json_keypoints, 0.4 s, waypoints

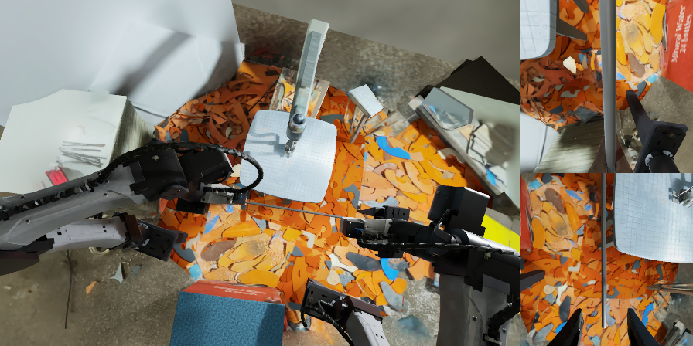R 218 -240 90, 16 47 -87, 95 17 26, 43. L 161 129 43, 1 -8 -100, -99 -17 0, 4. Camera 109 -34 655, 25 8 -97, 32 -95 0
{"right": {"points": [199.3, -295.5, 194.6, 188.5, -244.9, 81.9, 248.2, -234.5, 98.3]}, "left": {"points": [160.4, 137.9, 162.3, 149.8, 126.5, 42.7, 173.1, 130.6, 42.6]}}

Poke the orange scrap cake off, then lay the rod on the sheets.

{"right": {"points": [202.5, -279.2, 163.7, 202.9, -228.5, 52.4, 248.0, -221.2, 66.1]}, "left": {"points": [160.5, 138.4, 162.6, 151.5, 127.4, 43.0, 171.2, 130.9, 42.9]}}
